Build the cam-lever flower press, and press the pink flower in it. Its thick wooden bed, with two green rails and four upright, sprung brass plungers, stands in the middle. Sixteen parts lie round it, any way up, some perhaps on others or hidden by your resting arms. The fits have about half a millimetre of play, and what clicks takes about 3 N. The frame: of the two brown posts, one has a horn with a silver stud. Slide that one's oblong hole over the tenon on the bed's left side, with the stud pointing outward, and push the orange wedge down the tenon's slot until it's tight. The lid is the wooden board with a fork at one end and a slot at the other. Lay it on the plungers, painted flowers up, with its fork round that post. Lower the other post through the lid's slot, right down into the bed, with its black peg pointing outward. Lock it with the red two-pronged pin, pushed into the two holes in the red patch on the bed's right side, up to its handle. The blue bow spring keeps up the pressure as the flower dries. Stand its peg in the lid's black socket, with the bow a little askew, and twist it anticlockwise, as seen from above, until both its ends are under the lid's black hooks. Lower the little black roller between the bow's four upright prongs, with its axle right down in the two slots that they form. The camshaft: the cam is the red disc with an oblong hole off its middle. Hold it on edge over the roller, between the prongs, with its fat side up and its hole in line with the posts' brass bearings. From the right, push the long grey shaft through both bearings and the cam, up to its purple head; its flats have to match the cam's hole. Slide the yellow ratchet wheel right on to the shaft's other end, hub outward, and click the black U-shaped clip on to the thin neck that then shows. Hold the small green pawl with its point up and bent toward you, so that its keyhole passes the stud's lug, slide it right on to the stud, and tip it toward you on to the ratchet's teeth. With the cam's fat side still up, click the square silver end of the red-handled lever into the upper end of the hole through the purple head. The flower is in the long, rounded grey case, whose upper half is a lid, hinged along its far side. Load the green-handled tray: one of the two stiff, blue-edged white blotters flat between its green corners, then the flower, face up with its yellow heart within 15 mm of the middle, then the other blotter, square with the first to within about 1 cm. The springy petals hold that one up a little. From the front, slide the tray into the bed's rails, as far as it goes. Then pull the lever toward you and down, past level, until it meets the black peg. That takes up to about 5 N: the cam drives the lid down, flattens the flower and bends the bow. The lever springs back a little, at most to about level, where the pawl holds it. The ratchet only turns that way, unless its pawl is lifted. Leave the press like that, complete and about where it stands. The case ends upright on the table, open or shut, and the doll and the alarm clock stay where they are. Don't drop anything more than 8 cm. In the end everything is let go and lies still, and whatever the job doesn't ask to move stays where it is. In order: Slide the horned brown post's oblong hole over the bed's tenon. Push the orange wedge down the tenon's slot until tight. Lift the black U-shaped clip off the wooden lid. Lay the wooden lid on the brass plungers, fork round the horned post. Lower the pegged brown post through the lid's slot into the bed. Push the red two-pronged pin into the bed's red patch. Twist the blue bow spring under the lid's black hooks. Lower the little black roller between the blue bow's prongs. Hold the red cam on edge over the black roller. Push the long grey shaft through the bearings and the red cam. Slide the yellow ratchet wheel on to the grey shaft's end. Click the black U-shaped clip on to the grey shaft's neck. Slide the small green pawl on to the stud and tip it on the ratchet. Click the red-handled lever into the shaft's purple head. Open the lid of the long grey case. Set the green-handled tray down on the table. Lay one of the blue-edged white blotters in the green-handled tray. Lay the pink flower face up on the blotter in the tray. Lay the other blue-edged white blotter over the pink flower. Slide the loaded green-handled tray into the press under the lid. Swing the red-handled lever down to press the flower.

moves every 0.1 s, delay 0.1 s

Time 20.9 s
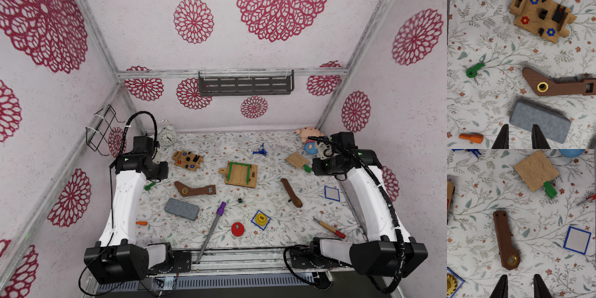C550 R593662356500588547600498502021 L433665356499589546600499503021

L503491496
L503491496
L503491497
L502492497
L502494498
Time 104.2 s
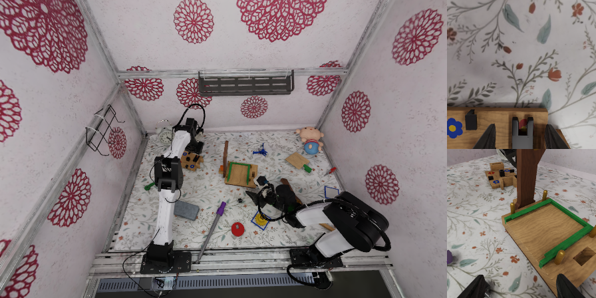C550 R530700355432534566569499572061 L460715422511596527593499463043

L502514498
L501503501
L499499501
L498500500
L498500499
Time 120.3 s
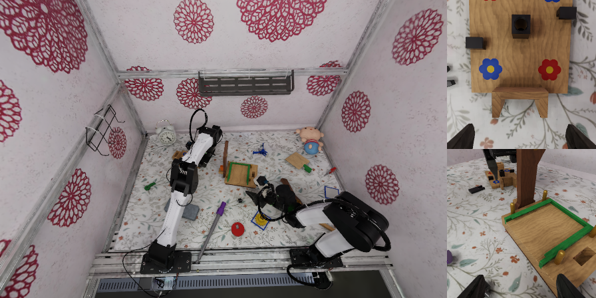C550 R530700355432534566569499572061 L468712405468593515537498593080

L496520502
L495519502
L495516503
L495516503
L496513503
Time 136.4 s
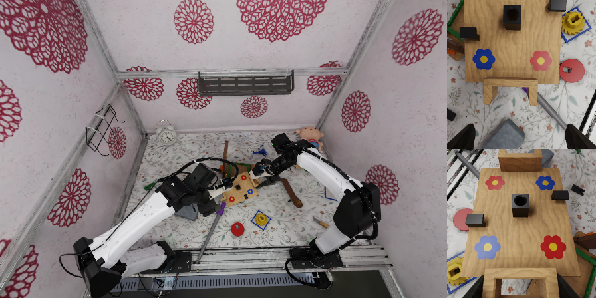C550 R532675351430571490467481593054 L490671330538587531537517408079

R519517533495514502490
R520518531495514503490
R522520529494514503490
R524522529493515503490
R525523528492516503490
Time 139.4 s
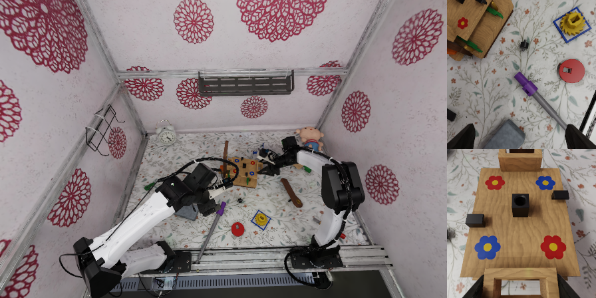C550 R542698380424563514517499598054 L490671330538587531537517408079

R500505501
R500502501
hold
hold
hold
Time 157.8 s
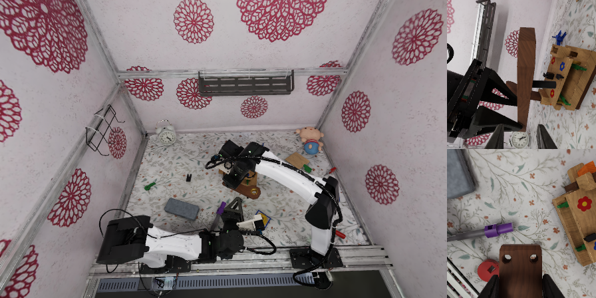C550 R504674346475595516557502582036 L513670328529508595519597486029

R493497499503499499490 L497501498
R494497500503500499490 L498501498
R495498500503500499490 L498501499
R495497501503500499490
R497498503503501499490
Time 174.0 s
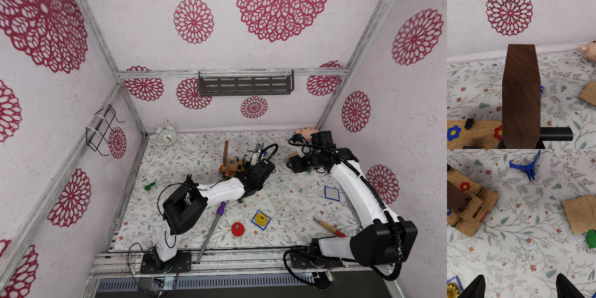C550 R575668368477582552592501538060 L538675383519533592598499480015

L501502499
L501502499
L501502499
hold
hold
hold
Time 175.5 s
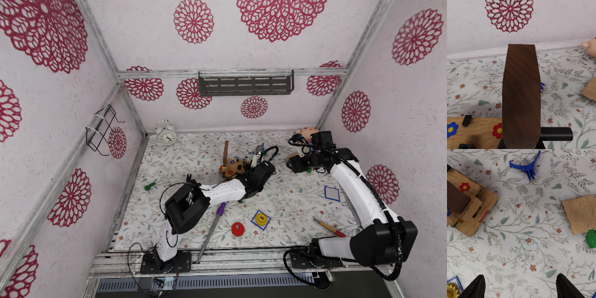C550 R575668368477582552592501538060 L538678383518533592598500481015

L502510500
L502513500
L502515500
L502516499
L501517499
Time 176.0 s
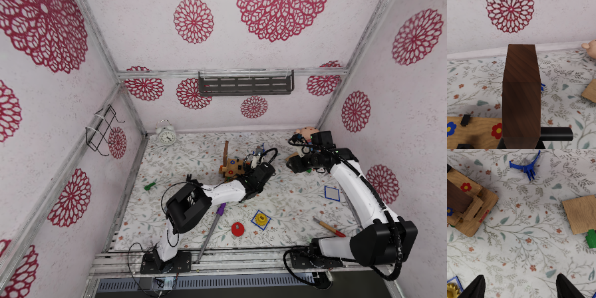C550 R575668368477582552592501538060 L539680383518532593598499481015

L501518499
L501520499
L501523499497501502490
L501525498497502501490
L501527498496502501490
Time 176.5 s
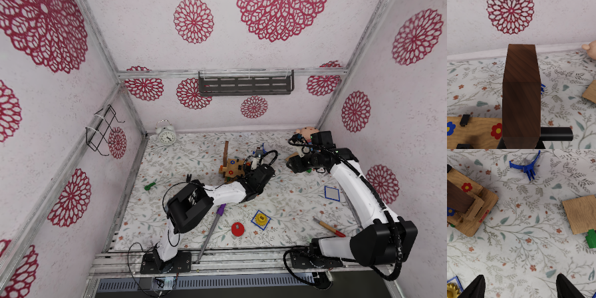C550 R575668368477582552592501538060 L539681383518529594598499482015

L501530498496502501490
L501533498495502502490
L502535498494502502490
L501537498494503502490
L501540498493503502490
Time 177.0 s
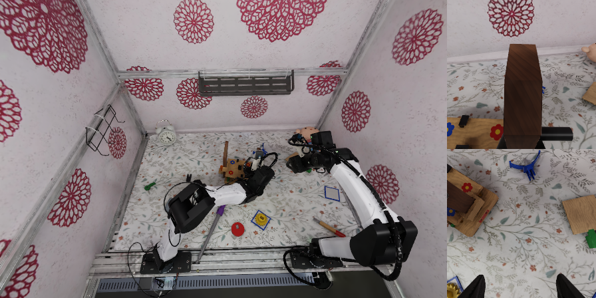C550 R575668368477582552592501538060 L539681383517527595598500482015

L500542498493503502490
L500544499492502502490
L500547500492503502490
L499549500491503502490
L499551501490503502490
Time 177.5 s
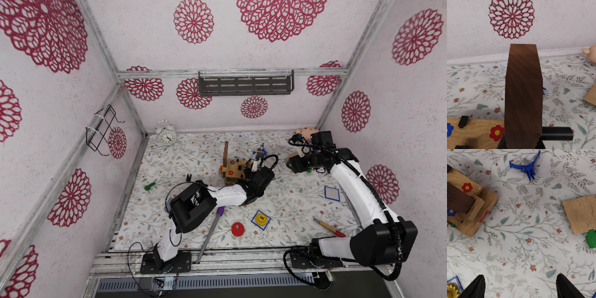C550 R575668368477582552592501538060 L539682382517524596598500483015

L498554500489503502490
L497556499488503503490
L500500500500500500490
hold
hold
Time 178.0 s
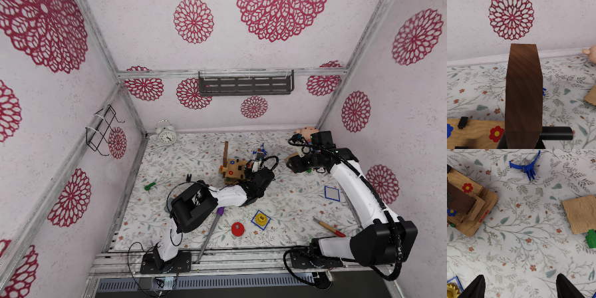C550 R575668368477582552592501538060 L539682382516523596599501483015

L501503500
L501503500
L500498502497501500490
L499493503496502500490
L500489503494503500490
L500485503493503500490
L499486501494503499490
L499488500496503499490
L500488499498503499490
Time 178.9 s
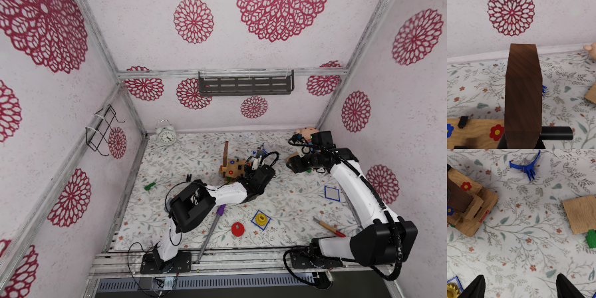C550 R575668368477582552592501538060 L539682383517529594598501482015

L501485499
L501484499
L501483499
L501484499
L501485500
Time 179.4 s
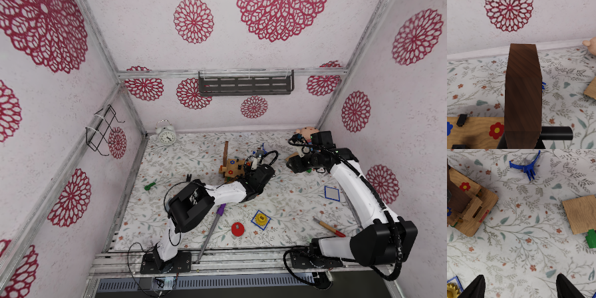C550 R575668368477582552592501538060 L539682383518532593598501480015

L501485500
L501486500502500498490
L501486501502499497490
L502486501503499497490
L502487501503499497490
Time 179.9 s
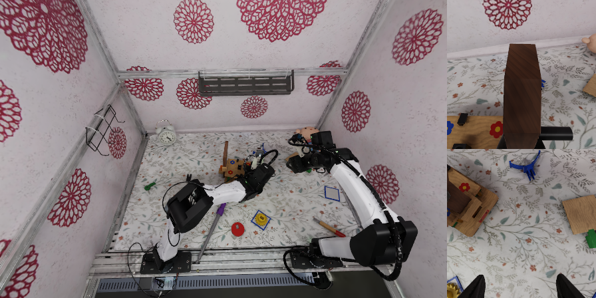C550 R575668368477582552592501538060 L539682383519533592598501480015

L501487502503499497490
L500488502503499498490
L500489502503499498490
L501496501
L501501502
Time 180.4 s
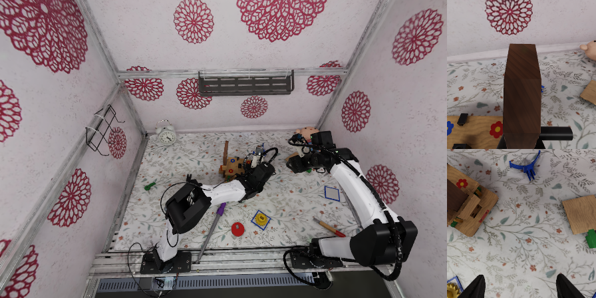C550 R575668368477582552592501538060 L539678383519531593598499480015

L501501502
L501502502
L501502501
L501502501
L502504500
L504507499
L504509499
L504512499500501501490
L504515498
L504515499
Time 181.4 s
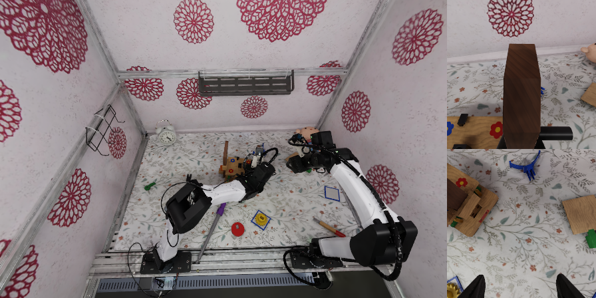C550 R575668368477582552592501538060 L539678383518530594598499482015

L504518498500502502490
L504521498
L504521498
L504523499
L503526499497502501490
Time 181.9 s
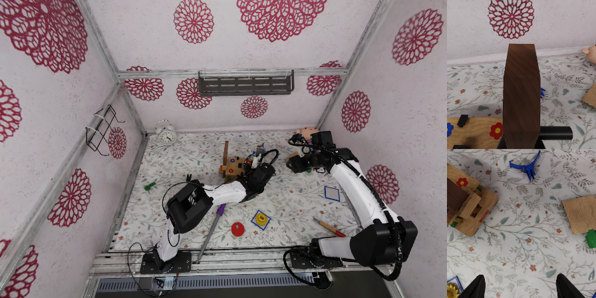C550 R575668368477582552592501538060 L539678383517528595598500482015

L503526498497502501490
L503528498497502501490
L502531498496502501490
L502531498496502501490
L502534498495503501490
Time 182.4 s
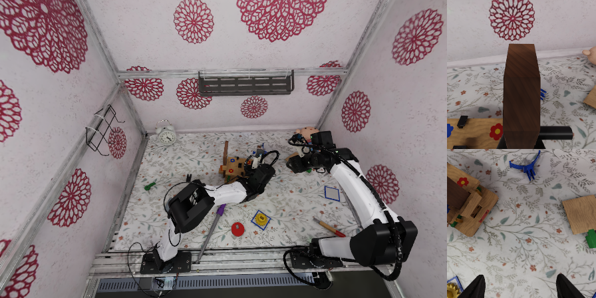C550 R575668368477582552592501538060 L539679384516526595599501483015

L502536497495503501490
L503537497495503501490
L503537497494503501490
L503536497493503501490
L502536497493504501490
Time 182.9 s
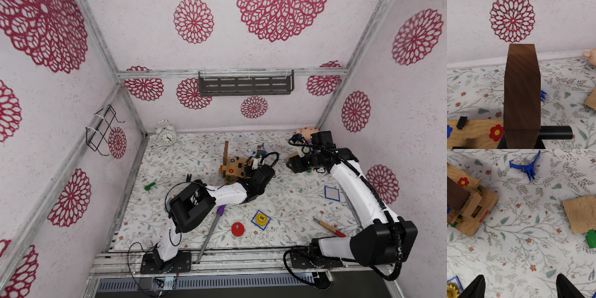C550 R575668368477582552592501538060 L539679384516524596599501483015

L503535497493504501490
L503535497493504501490
L502533497493503502490
L501528497494503501490
L499518497495502501490
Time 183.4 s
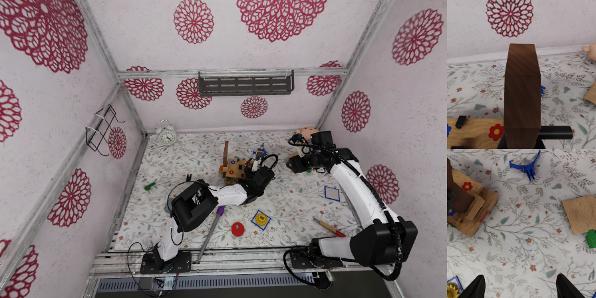C550 R575668368477582552592501538060 L540685383518527595598500481015

L498511498496501502490
L498505499498500503490
L498503499499499503490
L497502500500499503490
L497501500
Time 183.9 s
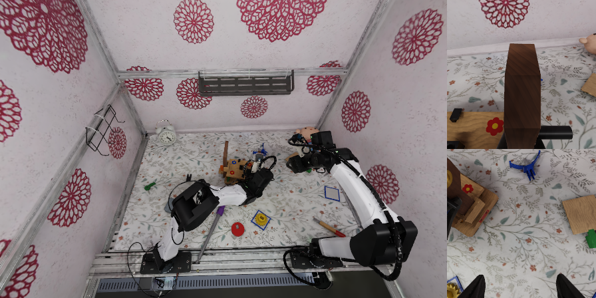C550 R575668368477582552592501538060 L540687383521529593598499479015

L497501500
L497501500
L498500500
L498500500
L498500500
L498500500
L498500500
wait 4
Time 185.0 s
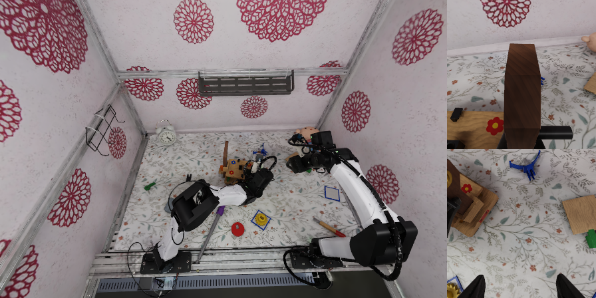C550 R575668368477582552592501538060 L540688383519530593598501480015

L498500501
L497501501501499499490
L496502502502499498490
L495503502502499498490
L495503502502499498490
L495503502
L496503502
L496503502
L496503502
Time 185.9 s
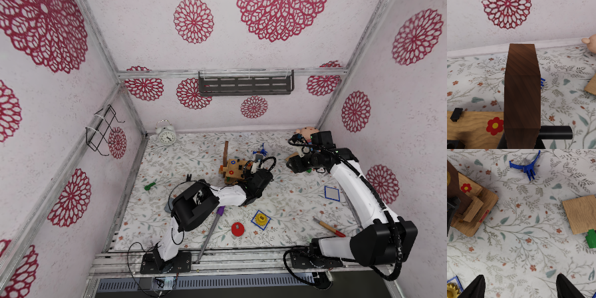C550 R575668368477582552592501538060 L539688383519528594598500480015

L496503502
L497502502
L497502502
L498501502
L498501502
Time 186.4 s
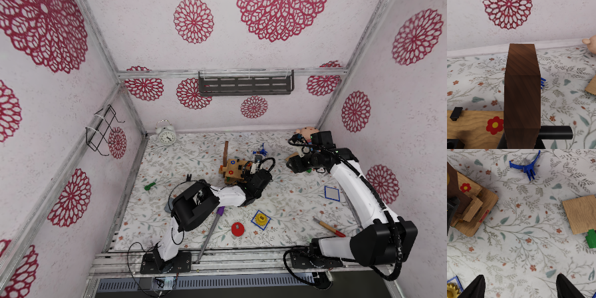C550 R575668368477582552592501538060 L539688383519528594598500480015

hold
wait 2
L501502500
L501504500
L501506500
L501507500
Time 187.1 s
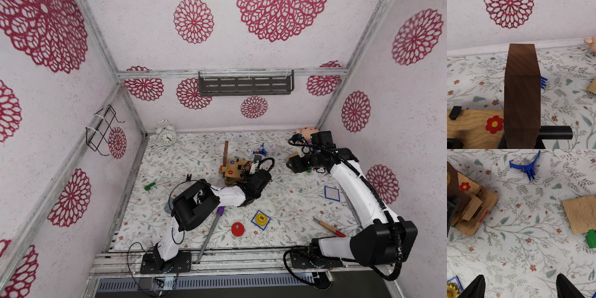C550 R575668368477582552592501538060 L538690383519528594598500481015

L501506500
L501508500
L501509500500500499490
L501511500
L502513500
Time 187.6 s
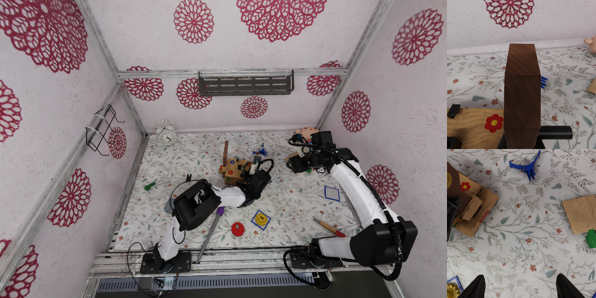C550 R575668368477582552592501538061 L538690383519526595598499481015

L502515501
L501518500
L501520500497502501490
L501522499496502502490
L501525498495502504490
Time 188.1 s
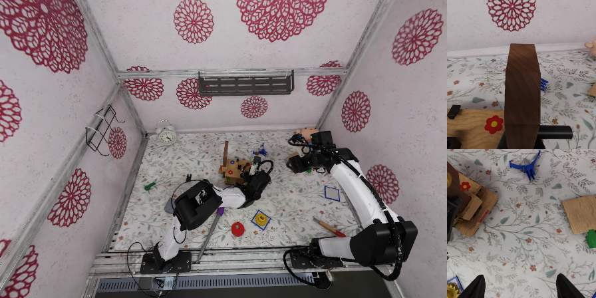C550 R575668368477582552592501538061 L538690383518524595598498482015

L500527498494502504490
L500529497494503505490
L500529497494503505490
L500529497494503505490
L500529498493503505490
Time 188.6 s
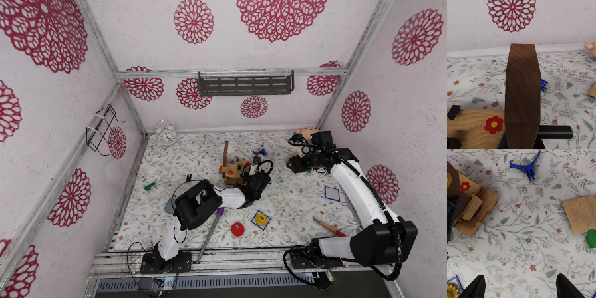C550 R575668368477582552592501538061 L538690383518524596598498482015

L500529498493503505490
L500529498493503505490
L500529497493503505490
L500529497493503505490
L500529497493503505490
L501527496494503505490
L503525495494503505490
L503522494495503505490
L503517494495502503490
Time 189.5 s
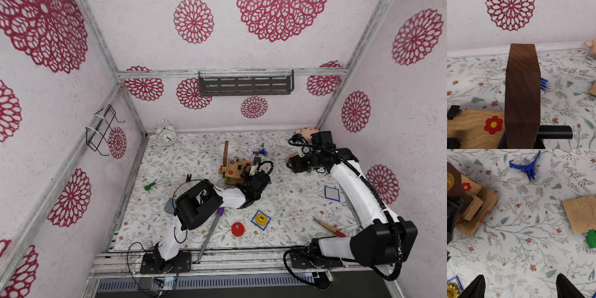C550 R575668368477582552592501538061 L538691383518524595598499481015

L503514494496502503490
L503512494497502503490
L503509494497502503490
L503508494498502502490
L504508495499501501490
L503510497
L502512498
L501514499
L501516499
L500519499
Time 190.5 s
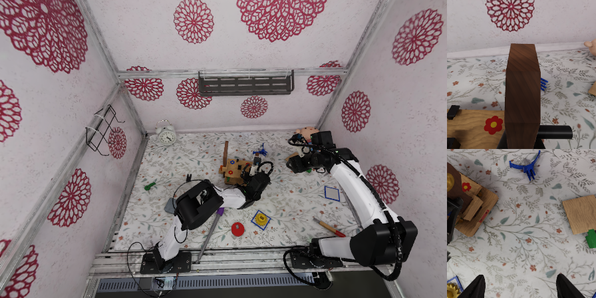C550 R575668368477582552592501538061 L538691383518523596598499481015

L500521499497501502490
L500523499496501503490
L499525498495501503490
L499525498495501503490
L499525498495501503490
L499524498495501503490
L499524498495501503490
L499524498495501503490
L499524498495501503490
L499525498495501503490
L499524498495501503490
L501525496495501504490
L502525493495501505490
L504526491495502507490
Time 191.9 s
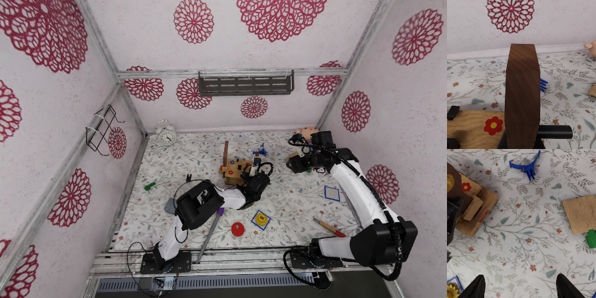C550 R575668368477582552592501538061 L539691383518522596598499481015

L504525490494502507490
L503527492494501507490
L502529493494501506490
L501531494494501507490
L500532495494501506490
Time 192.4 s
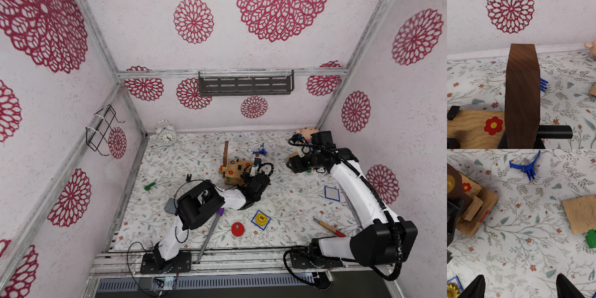C550 R575668368477582552592501538061 L539692383518521596598500481015

L500534495494501506490
L499535496494501506490
L499535496494501506490
L499534496493501505490
L499533496493501505490
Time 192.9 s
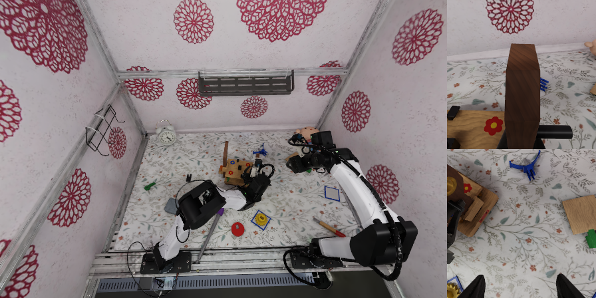C550 R575668368477582552592501538061 L539692383518520596598502482015

L498533496493501505490
L498533496493501505490
L498533496493501505490
L498533496493501505490
L498533496493501505490
L499527497493501504490
L500521497494501504490
L501516498494501504490
L501510499495501504490
L502505499495501503490
L502499500496501503490
L502500499496501502490
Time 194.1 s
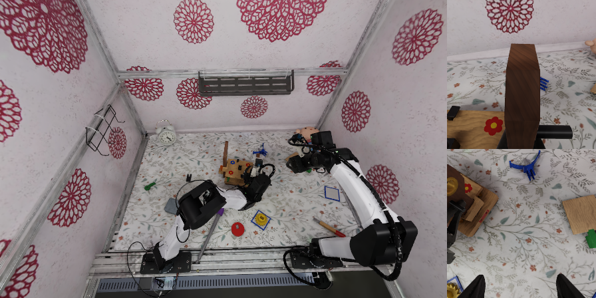C550 R575668368477582552592501538061 L539692383517521596598503482015

L502500499497501502490
L502499499497501501490
L502499499
L502499499
L502499499
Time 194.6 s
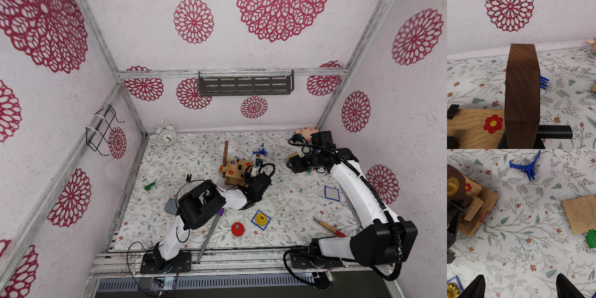C550 R575668368477582552592501538061 L539693383517522596598503482015

L501499499
L501499498
L501499498
L501499497
L501499497
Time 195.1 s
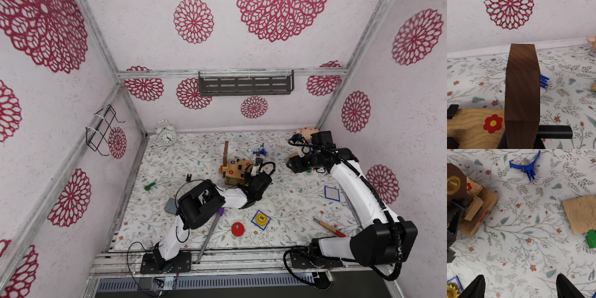C550 R575668368477582552592501538061 L539693384517524595598502482015

L501499497
L501499497
L501499497
L502501496
L501504496
L501506495
L501509494501501501490
L501511494
L501513494
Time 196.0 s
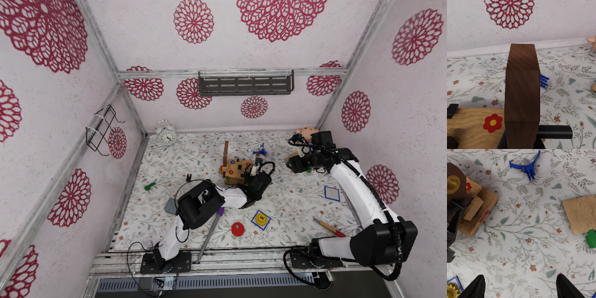C550 R575668368477582552592501538061 L539693384517524595598501482015

L501516493
L501518493500501501490
L501520493
L501523493499501503490
L501525493498501503490
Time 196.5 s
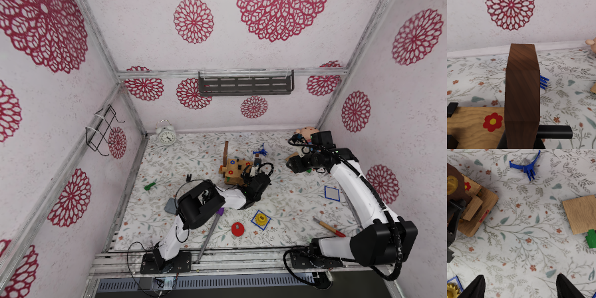C550 R575668368477582552592501538061 L539693383518523596598500482015

L501527493498501504490
L501527493498501504490
L501527493498501504490
L502527493498501504490
L502527493498501504490
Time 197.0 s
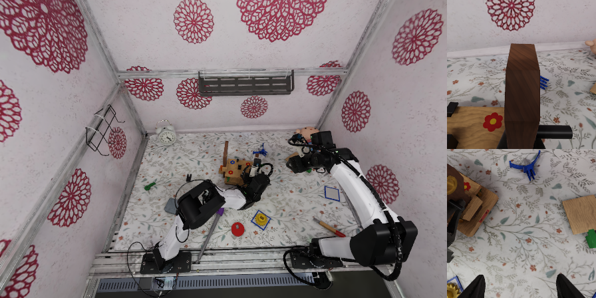C550 R575668368477582552592501538061 L539693383518522596598499482015

L502527493498501504490
L502527493498501504490
L502524494498501504490
L501519495497502504490
L502519495497502504490
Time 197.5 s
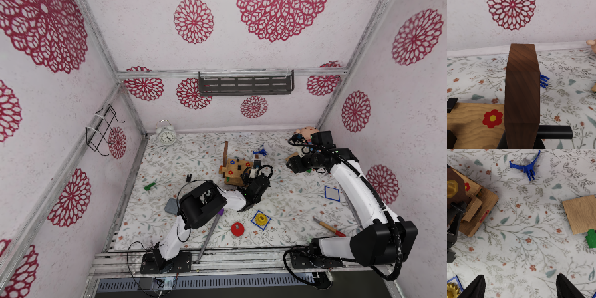C550 R575668368477582552592501538061 L538694383517521596598500483015

L502519495497502504490
R512503509498501498534 L500514498498501503490
R524506517496501495534 L498509501498500502490
R521506517496501495518 L498509501
R527509519496500494500 L498505502499500501490
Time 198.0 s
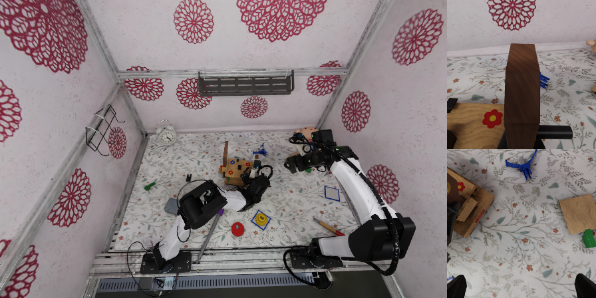C550 R579669372480584550593500536094 L538694383517521596598499483015

R529511518495498493500 L498502503500499500490
R535512523494498492500 L498498503
R529510518495498494500 L498498503
R529513514494497494500 L498498503500499499514
R531514513494497494500 L498498503500499499512
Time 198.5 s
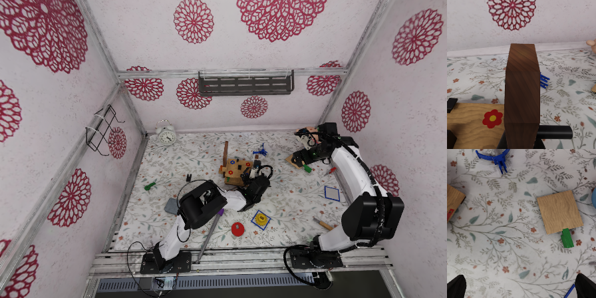C550 R589673379486588545593496537094 L538694383517521596598500483015

R538517517493497494500 L498498503500499499510
R532516513494497495500 L500495504
R532518509493497495500 L500494504501499497500
R532518508493496495500 L500494504
R538520511492496495500 L500494504
